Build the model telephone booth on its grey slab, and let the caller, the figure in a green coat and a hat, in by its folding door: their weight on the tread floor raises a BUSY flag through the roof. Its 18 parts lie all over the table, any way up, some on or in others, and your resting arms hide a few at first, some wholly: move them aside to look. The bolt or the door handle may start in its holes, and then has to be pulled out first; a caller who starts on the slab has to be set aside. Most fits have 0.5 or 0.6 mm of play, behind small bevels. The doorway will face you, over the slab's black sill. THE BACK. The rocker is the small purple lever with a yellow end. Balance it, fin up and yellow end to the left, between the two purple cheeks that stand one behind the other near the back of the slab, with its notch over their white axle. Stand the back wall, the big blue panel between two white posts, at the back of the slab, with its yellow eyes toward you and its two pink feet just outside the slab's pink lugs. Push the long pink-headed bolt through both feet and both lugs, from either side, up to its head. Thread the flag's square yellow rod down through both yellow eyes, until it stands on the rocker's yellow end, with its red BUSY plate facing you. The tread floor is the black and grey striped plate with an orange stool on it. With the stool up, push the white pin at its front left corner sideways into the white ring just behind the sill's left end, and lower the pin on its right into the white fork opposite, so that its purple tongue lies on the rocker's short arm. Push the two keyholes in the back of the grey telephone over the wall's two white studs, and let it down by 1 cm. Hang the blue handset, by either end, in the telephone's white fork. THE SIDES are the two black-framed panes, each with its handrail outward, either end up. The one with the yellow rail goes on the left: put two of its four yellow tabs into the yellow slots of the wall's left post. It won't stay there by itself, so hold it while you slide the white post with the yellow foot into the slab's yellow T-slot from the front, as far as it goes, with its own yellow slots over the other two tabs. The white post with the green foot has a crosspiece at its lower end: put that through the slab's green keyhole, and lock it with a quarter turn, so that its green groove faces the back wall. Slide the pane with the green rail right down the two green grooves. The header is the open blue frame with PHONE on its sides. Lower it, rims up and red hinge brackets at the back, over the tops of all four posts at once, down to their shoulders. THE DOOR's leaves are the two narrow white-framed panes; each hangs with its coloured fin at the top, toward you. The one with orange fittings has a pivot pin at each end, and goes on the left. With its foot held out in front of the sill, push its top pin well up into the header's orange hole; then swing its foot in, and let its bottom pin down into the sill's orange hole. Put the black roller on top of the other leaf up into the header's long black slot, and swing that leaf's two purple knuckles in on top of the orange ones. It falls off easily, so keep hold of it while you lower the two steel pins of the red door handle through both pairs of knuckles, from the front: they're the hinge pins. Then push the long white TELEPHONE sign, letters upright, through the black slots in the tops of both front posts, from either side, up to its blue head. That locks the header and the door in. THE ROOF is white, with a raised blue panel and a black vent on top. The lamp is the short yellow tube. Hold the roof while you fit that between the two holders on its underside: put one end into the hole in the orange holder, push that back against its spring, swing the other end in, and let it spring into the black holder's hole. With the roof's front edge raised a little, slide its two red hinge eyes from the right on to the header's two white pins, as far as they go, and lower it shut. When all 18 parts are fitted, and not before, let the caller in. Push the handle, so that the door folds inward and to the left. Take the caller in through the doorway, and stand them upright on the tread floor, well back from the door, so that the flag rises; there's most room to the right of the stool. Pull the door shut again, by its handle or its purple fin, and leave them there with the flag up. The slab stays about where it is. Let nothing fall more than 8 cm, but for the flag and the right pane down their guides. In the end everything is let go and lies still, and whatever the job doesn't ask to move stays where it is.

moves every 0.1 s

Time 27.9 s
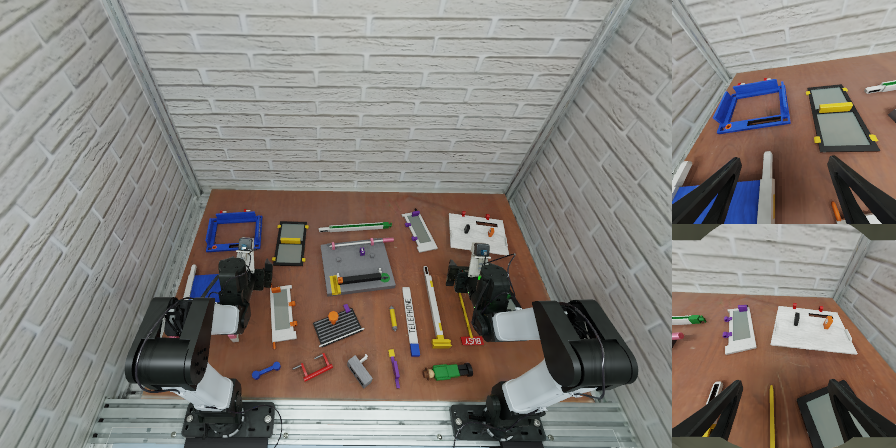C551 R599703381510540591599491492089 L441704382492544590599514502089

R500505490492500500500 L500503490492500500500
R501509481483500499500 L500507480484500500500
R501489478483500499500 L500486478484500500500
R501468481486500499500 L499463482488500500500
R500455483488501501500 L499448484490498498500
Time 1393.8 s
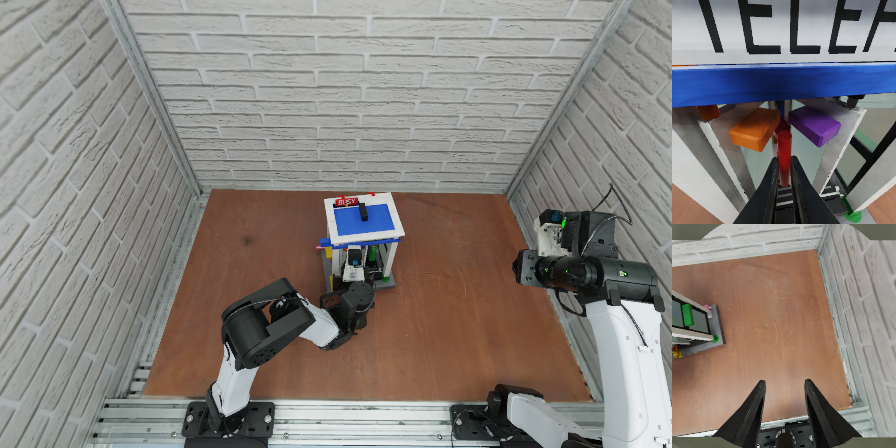C551 R606652347507583556599500487040 L514689377499508600600500501011

L509505494
L509505493
L509505492
L509505492
L509505492
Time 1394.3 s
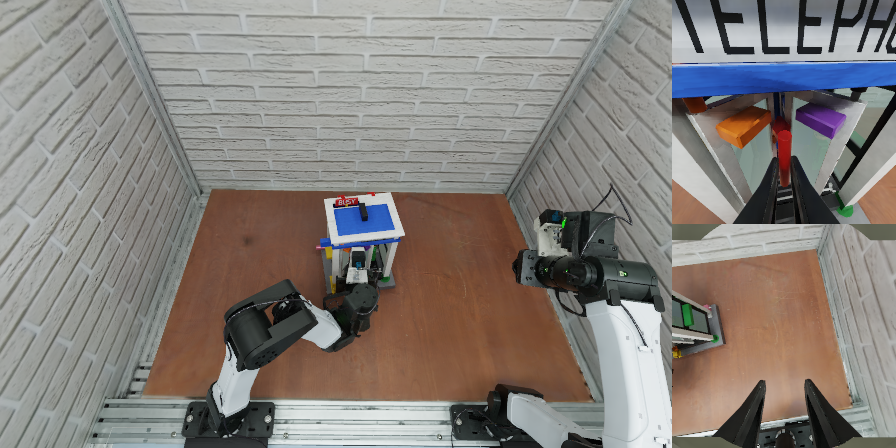C551 R606652347507583556599500487040 L517689376500508600600500500011

L508505492
L508505491
L507505491
L506505493
L503505495
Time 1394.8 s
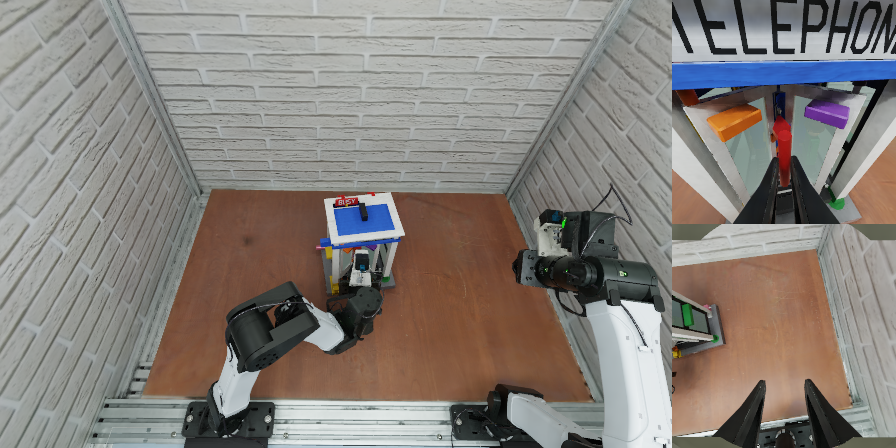C551 R606652347507583556599500487040 L519689374501508600600500499011

L502504496
L502505496
L502505496
L501505496
L501504497
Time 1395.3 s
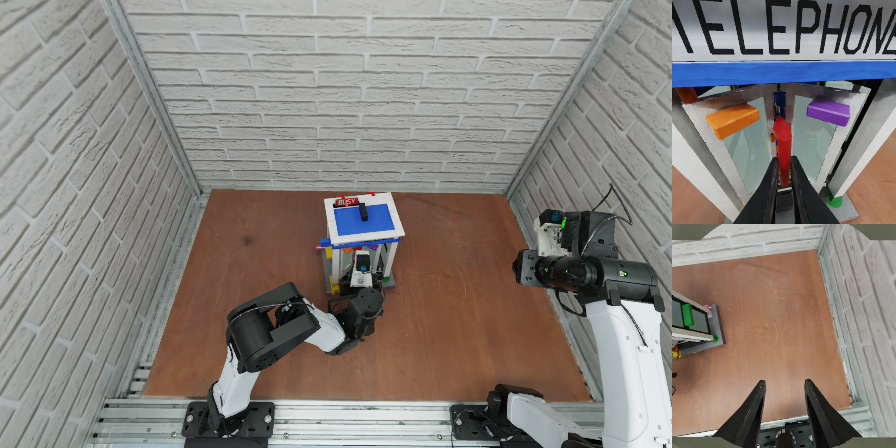C551 R606652347507583556599500487040 L519689374501508600600500499011

L500504498
L499504499
L499504499
L499504499
L499504499
L499504499
L499504499
L499504499
L499504499
L499504499
L499504499
L500504498
L501504496
L502504494
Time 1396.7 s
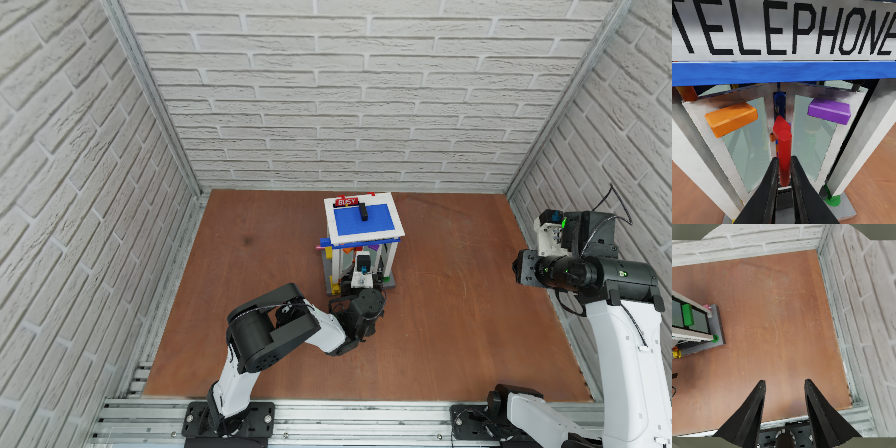C551 R606652347507583556599500487040 L520689373501508600600499499011

L503504493
L503504493
L502504493
L502504493
L501504493
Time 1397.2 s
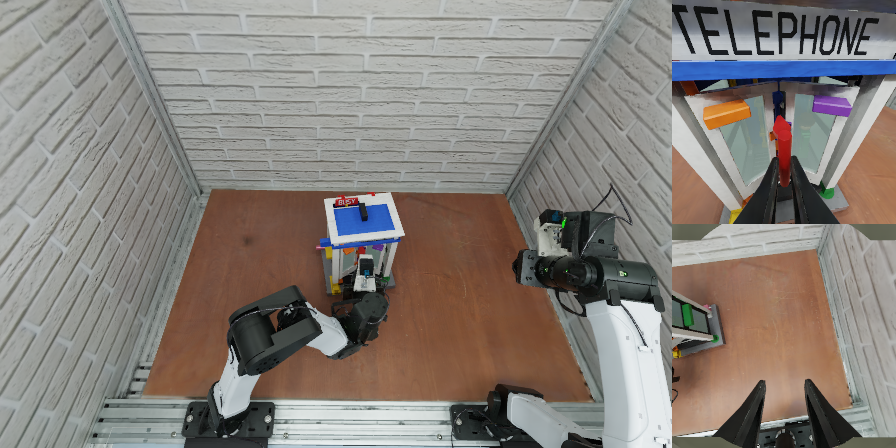C551 R606652347507583556599500487040 L521689371501508600600499499011

L501504492
L500504492
L500503492
L499504492
L499503492
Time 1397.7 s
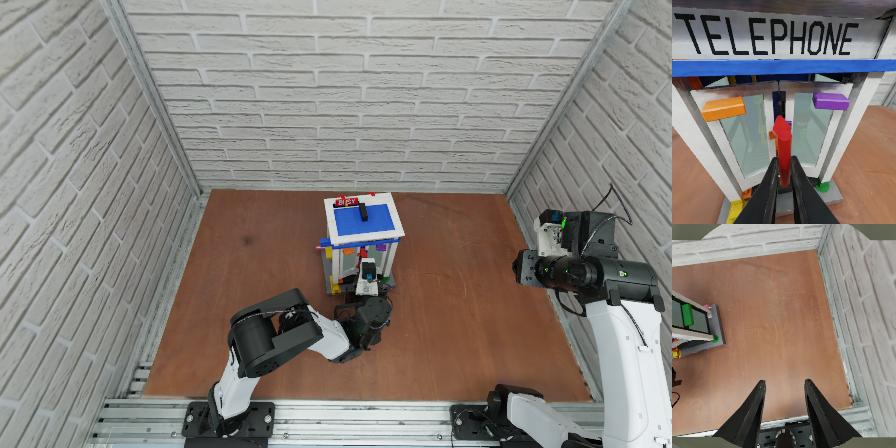C551 R606652347507583556599500487040 L522689368501508600600499500011

L498503492
L498503492
L497503493
L497503493
L496503494
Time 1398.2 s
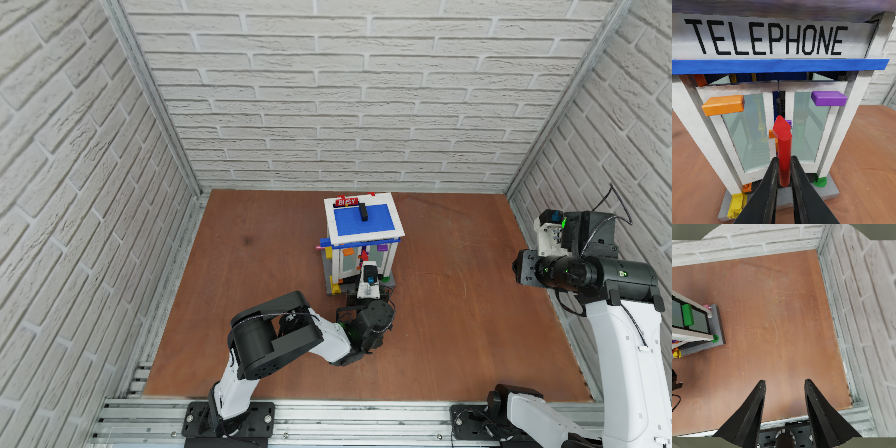C551 R606652347507583556599500487040 L523689367500508600600499500011

L496503494
L496503495
L496503496
L496503496
L496503497
L496503497
L496503497
L496503497
L496503497
L496503497
L496503497
L496503496
L497502496
L497502495
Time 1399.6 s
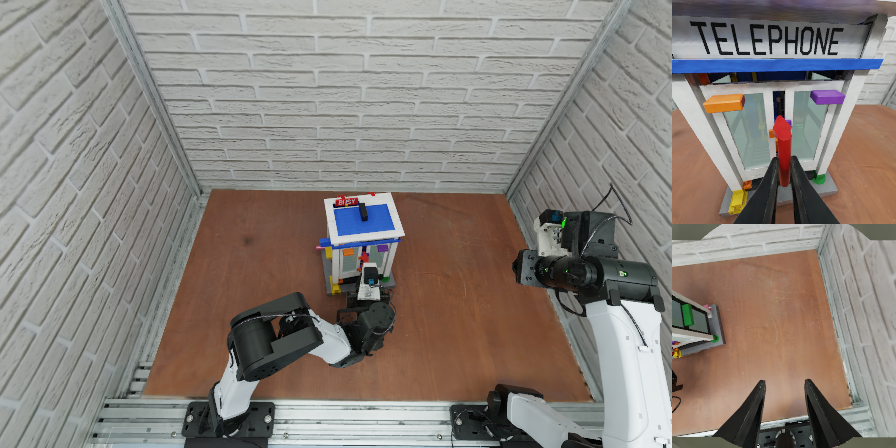C551 R606652347507583556599500487040 L523689366500508600600499500011

L497502495
L497501495
L497501496
L497501496
L497501496
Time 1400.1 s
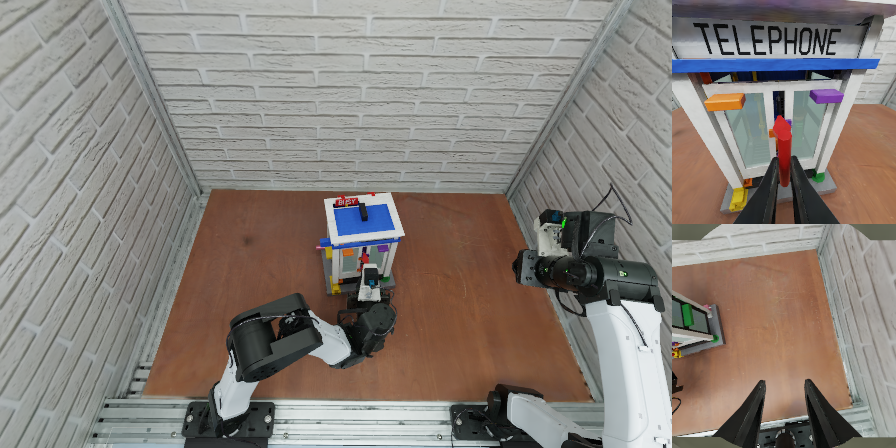C551 R606652347507583556599500487040 L523689365500508600600499500011

L497501496
L497501497
L497501497
L497501498
L498501499
